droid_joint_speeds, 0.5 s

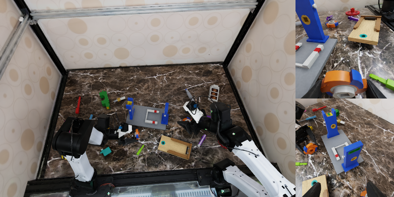R joints 20 47 37 -25 -24 -17, 238 -146 199, 56 64 -52, 75 -66 0, 63. L joints -14 106 24 35 69 50, 233 89 41, 3 -96 -27, -100 -1 -7, 61. Camera -113 46 927, 54 -4 -84, -7 -100 0

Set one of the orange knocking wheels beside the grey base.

[0.00, 0.00, 0.00, 0.00, 0.00, 0.00, 0.32, -0.01, 0.00, -0.02, 0.06, -0.01, -0.03, 0.78]
